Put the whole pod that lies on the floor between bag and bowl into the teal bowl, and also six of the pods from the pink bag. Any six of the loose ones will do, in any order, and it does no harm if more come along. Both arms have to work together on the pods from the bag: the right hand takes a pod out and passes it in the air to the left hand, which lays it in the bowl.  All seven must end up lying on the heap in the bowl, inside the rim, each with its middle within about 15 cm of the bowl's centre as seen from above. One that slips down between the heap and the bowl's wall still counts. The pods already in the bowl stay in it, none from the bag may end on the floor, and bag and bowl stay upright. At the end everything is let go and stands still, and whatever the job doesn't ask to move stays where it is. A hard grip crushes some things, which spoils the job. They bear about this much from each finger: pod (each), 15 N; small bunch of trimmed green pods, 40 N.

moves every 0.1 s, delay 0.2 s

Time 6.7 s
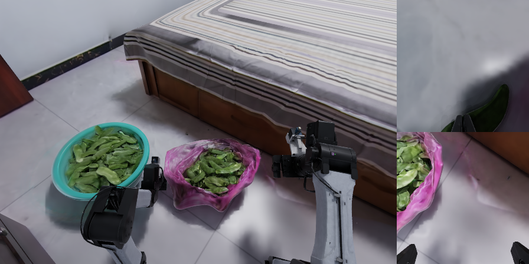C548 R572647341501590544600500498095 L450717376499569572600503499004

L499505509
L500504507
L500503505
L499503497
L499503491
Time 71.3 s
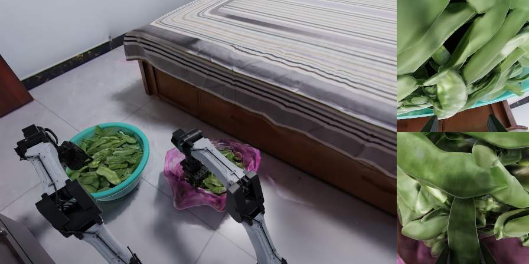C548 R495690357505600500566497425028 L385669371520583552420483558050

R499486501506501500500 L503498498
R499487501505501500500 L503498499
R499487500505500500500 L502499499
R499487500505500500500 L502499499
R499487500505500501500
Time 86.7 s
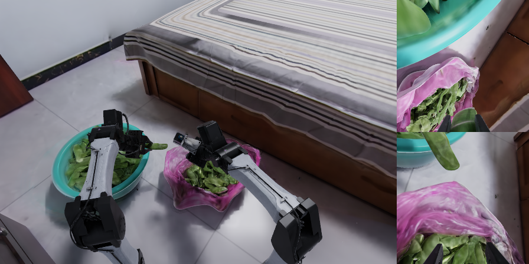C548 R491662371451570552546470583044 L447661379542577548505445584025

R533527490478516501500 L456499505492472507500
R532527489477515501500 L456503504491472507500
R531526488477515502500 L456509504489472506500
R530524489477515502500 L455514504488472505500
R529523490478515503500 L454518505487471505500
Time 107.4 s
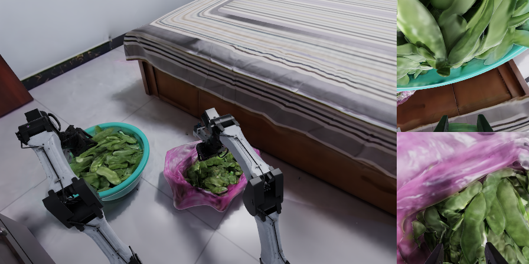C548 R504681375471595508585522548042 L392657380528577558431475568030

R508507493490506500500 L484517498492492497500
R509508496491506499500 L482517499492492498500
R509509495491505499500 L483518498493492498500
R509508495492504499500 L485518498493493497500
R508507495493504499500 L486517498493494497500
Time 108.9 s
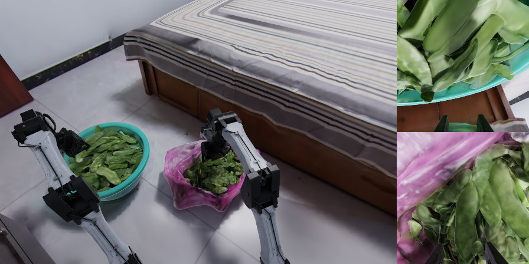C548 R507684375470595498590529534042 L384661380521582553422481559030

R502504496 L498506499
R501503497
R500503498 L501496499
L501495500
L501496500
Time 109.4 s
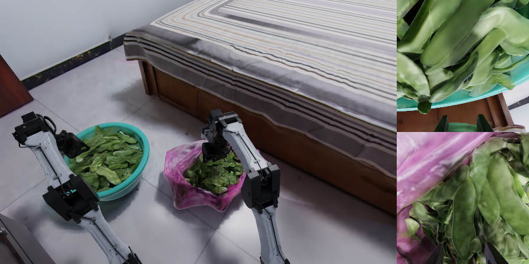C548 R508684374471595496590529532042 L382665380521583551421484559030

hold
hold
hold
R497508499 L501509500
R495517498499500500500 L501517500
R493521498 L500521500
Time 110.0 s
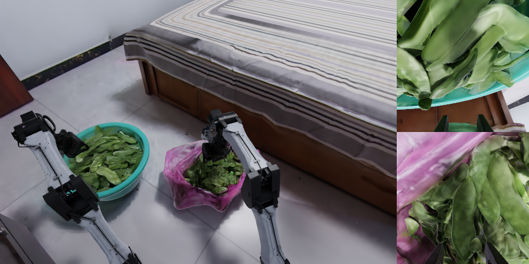C548 R508686373471596495590529532042 L383665380522584550421485559030

R491513502502501501500 L498510503505500504500
R491504505504500502500 L496496505507500506500
R494501504504500500500 L496492505508500506500
R495502502504500500500 L496494506506500505500
R496504500503500499500 L497498504505500504500
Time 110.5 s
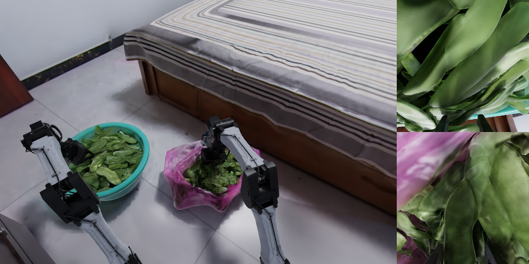C548 R507694373470595491590531530042 L383675379524585548420489559030

R498503500503500499500 L498496503504500503500
R500501500503500498500 L499494502504500503500
R501502500503500497500 L500492501503500502500
R502503499503500497500 L500492501503500502500
R503504499502500496500 L500492501503500502500
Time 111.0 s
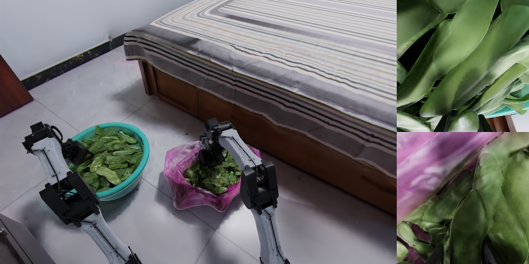C548 R504697373467594493589534530042 L382677379523584549420487559030

R505502498502500496500 L500492501503500502512
R505502498501500495500 L501492501503500502512
R506502497501500495500 L501493500502500501507
R506502497501500495500 L502494500
R506502497500500495500 L501497500
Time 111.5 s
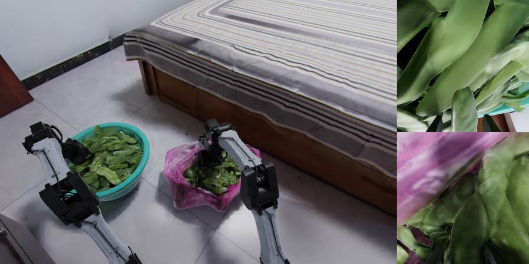C548 R503697373466594494589534530042 L382676380521584551421485559041

R506502497500500495500 L501498500
R506502497500500495500 L501498500
R505502498501500495500 L501498500
R505501498501500495500 L501498500
R505501498501500496500
R506501498500500496500
R505501498500500496500 L501498501
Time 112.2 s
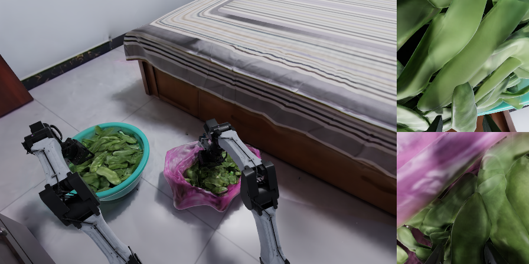C548 R503697373467594494589533530042 L382676380521583551421485559041

R505501498500499496500 L500498501
R505501498500500496500
R505501498500500496500
R505501498500500496500
R505501498500500497500
R505501498500500497500
R505501498500500497489
R505501498500500497489
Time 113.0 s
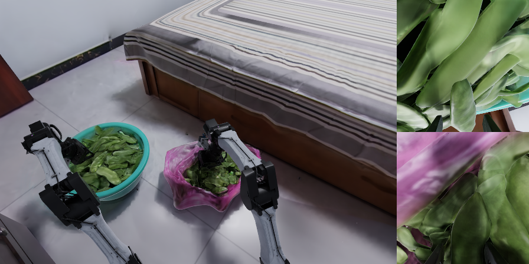C548 R503698373467594494589533531042 L382675380521583551421484559041

R504500498500500498494
R502499498
R502499498
R502500498
R502500498
R502500498
R502499498
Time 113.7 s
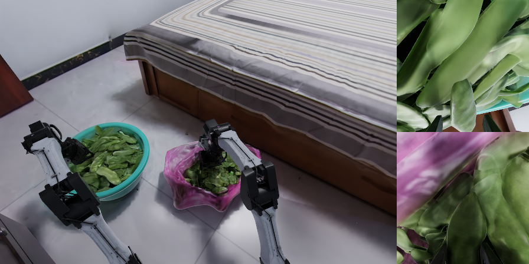C548 R504698373469595495590531531033 L382675380521583551421484559041

R502500498
R502500498
R502500498
R502500498
R502499498
R501500498
R501500498
R501500498
R502500498
R502500498
R502495498 L500495498
R503491498 L499490497
R504486498 L498485495
R505481498 L497484494
R505472501 L498488493
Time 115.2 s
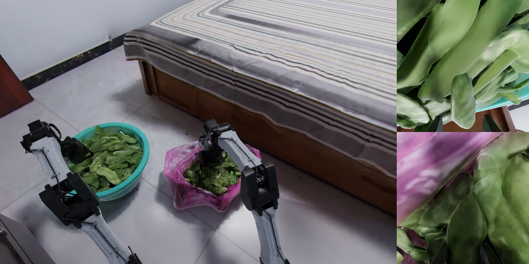C548 R504697373470595494590530530033 L382671380520583553421482558041

R505466505 L498492492498501498500
R501471509503499504500 L499503494497501497500
R496483512504499505500 L499513497496501496500
R492495512504498506500 L499519498495501496500
R489499513504498506500 L499518500496501497500
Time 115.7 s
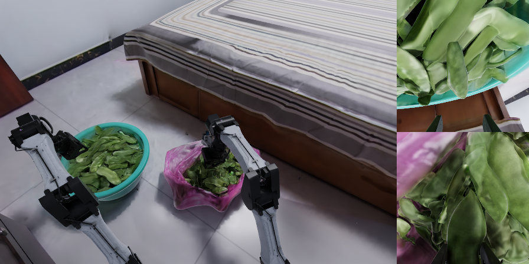C548 R509688370476597491592526529033 L382662377519582554420480557041

R487498516506498507500 L498515501497501498500
R487498518506499507500 L497514502498501498500
R487498516506499507500 L497513502498501498500
R489499514505499506500 L498510501
R492499509503499505500 L499503500
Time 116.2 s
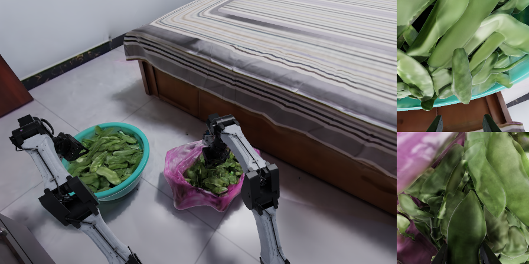C548 R509688370476597490592526529033 L382665377521583552420483558041

R495499506502500503500 L499498500
R498499503 L500497500
L500497500
L500497500
L500497500
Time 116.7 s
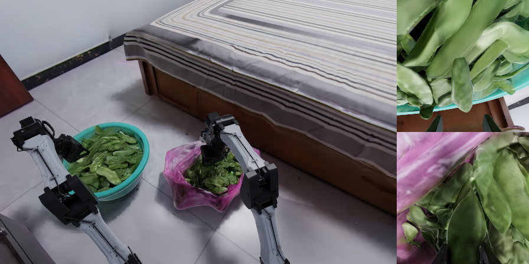C548 R507688373471595494590530531033 L381667378522583551421485559041

L500497500
L500498500
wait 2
R494495499506495499500 L513496499503506501506
R487491500512489498500 L525493499505512502506
R482486501517484497500 L536489499507517503500
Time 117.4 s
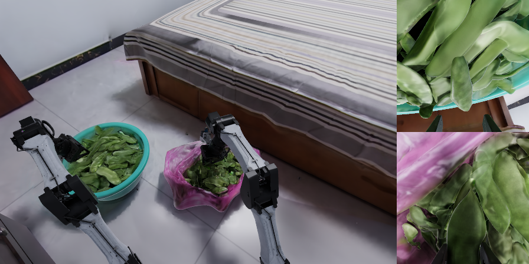C548 R507688373471595494590530531033 L381667378522583551421484559043

R478478501522481498500 L539482501511520504500
R476472502525480498500 L543479504513522505500
R479471504526480498500 L544482503513523504500
R480473507527481498500 L543485502512523504500
R481476508527481498500 L543486502512523504500
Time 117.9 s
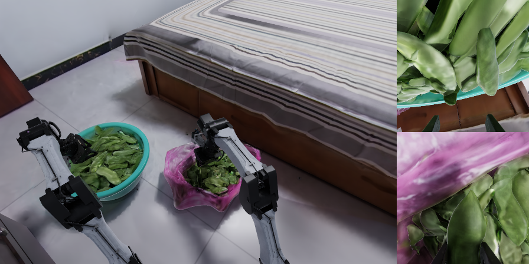C548 R499686372473596506582520553033 L394664376532579552435478573046

R481477508527481497500 L543487501512523504500
R479475509527480498500 L544486501512523504500
R478473509528480498500 L544486500512523504500
R478472509528480499500 L544486499512523504500
R479472509528480499500 L545488497511523504500
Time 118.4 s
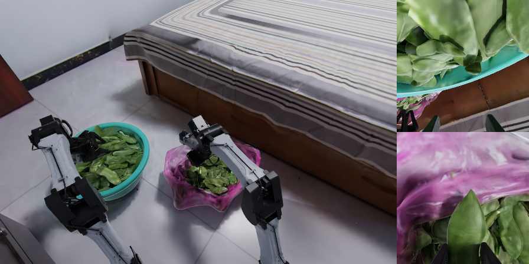C548 R492682373473594523567501574033 L409660377544573552458466584046

R478470509528480499500 L545489496511523504500
R477470509528481499500 L546490496511523503500
R476469509528481499500 L546490495511522503500
R476469508528481500500 L545492495511522502500
R476467508529481500500 L545492494511522502500
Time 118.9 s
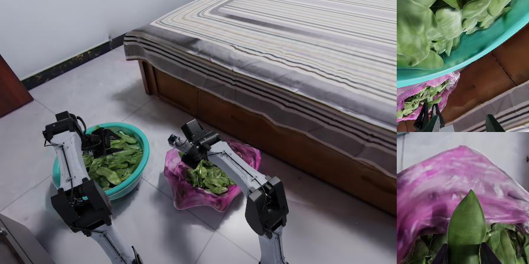C548 R485678374468587538547479586033 L424657377554569547484453587046

R476466508529480500500 L545494494511522502500
R475464508529480500500 L545495494511522502500
R481468507523486501500 L533496494508516501500
R482469506522487502500 L529496495508514501500
R483470504521488502500 L527497494507513501500
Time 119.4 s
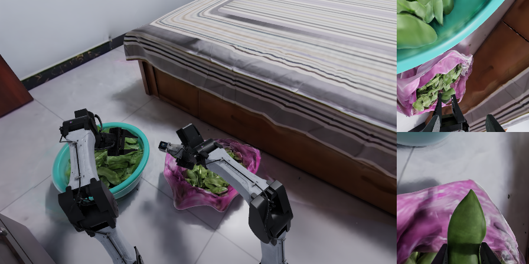C548 R478674375459577549525458587033 L440656377564566540507443582046

R483470503520488502500 L528497494507513501500
R485471502517491502500 L523496495506510500500
R486471502515493503500 L521496495506509500500
R488473501514494503500 L517496495505508500500
R489474500513494503500 L517497495505508500500
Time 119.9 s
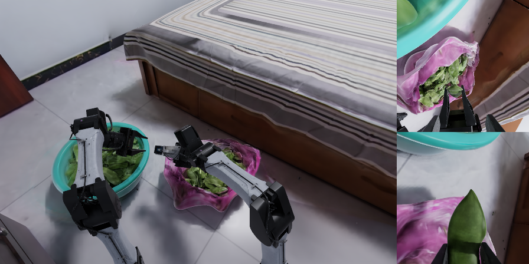C548 R474671377454570554513445582033 L447656376568564535518439578046

R490475499513494503500 L517496496505508500500
R490474499512494503500 L517497496504508500500
R490474499512494503500 L516497495504507500500
R489474499512494503500 L516497496504507500500
R490475498510495504500 L514497496503505499500
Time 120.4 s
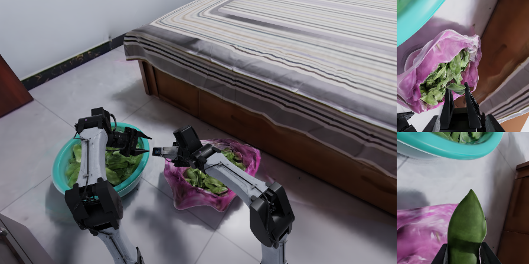C548 R472670377452567556507439579033 L451656375570564532524436573046

R491477497508496504500 L511497496502504499500
R493479497507497504500 L508498496502503499500
R493480496506498504500 L507498496
R494480496506498504500 L507498496
R494480496506499504500 L507498496
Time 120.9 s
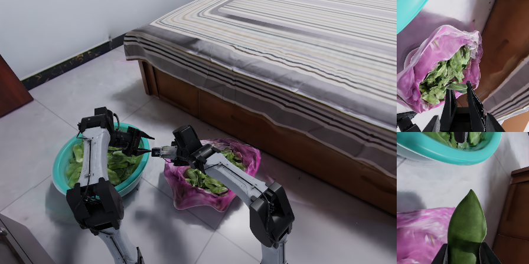C548 R471668378450565557504436577033 L453656375571563531526435572046

R495482497505499504500 L506497497
R497486499504500503500 L504497498
R499494501 L501498499
hold
R501505501
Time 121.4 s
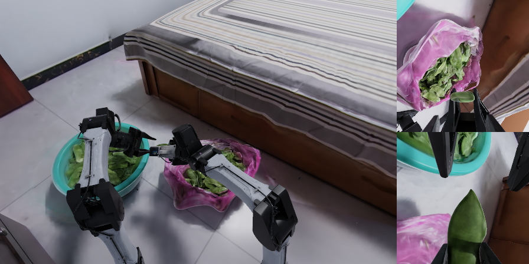C548 R469662377447559560506432573033 L455655374572562530527435571046

R501504501
R501503501
R501503501
R500503500
R500503500
R500502500
R500502500
R500502500
R500502500
R500502500
R500502500
R500502500
R500502500
R500502500
R500502500
L509505501500500499500
L517508501500501498500
L518507502
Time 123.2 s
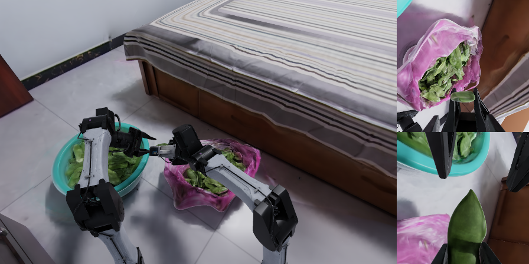C548 R469663377447560560506432573033 L455656374572562530527434570046

R500502500 L517501504
L513498506503499498500
L511499505502499498500
L510499504
L508499504
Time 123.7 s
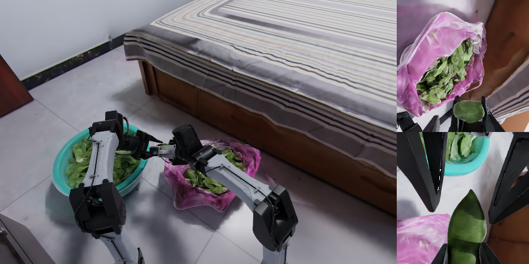C548 R469663377447560560506432573033 L461660374574561528528435570046

L508499504
L508499504
L508499504
L507498504
L504497503
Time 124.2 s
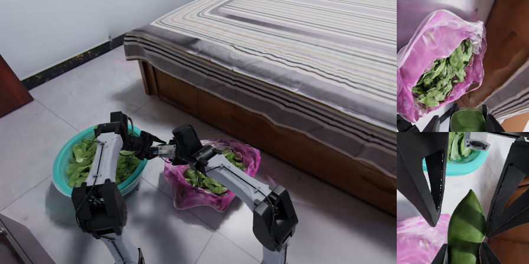C548 R469663377447560560506432573033 L464662375574561528527434570046

L502496502
L501495501
L501495500
L501495500
L501496500
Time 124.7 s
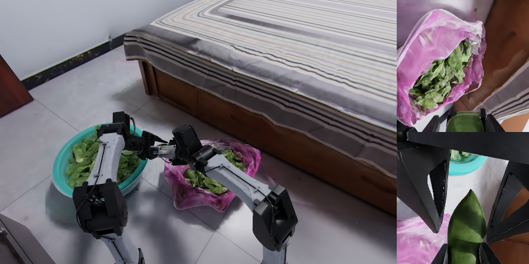C548 R469663377447560560506432573033 L465662376574560528527434570046

L501498500
hold
hold
L499501500500500500485
L499501500500500500485
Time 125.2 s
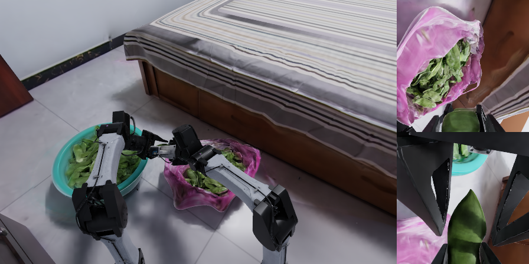C548 R469663377447560560506432573033 L465661376574560529526433570046

L500501500500500500492
hold
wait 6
L500499500500500500506
L500499500500500500506
hold
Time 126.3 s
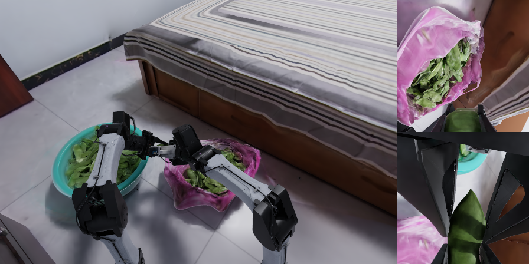C548 R469663377447560560506432573033 L465661376574560529526434570034

hold
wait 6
L500500500500500500492
L500500500500500500492
L500500500500500500495
hold
